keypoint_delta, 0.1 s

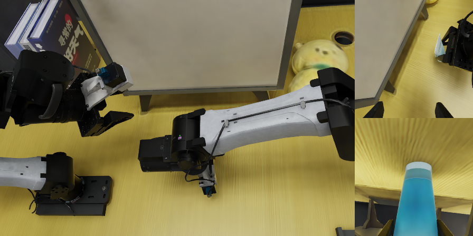R -51 653 342, 4 76 65, -99 10 -5, 45. L -192 476 336, 59 69 42, 31 28 -91, 55. Camera 728, -15 84 52, 99 17 0

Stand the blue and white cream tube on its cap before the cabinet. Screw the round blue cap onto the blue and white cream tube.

R495506502484499505504493507 L500500500501501496499499504
